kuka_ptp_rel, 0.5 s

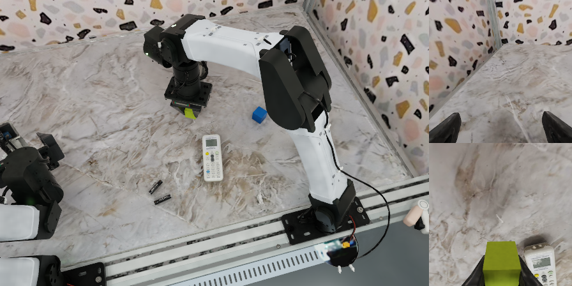R joints 36 124 105 -72 0 65, 337 -58 68, 1 0 -100, -48 -88 0, 29. L joints -10 83 6 60 -37 -2, 314 351 101, 86 46 -21, 44 -89 -14, 94. Camera -126 -4 698, 49 -12 -86, -25 -97 0

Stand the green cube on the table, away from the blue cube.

R: PTP_REL {A1 5.33, A2 3.40, A3 3.12, A4 0.24, A5 -0.39, A6 5.89}
R: GRIP(23.0)
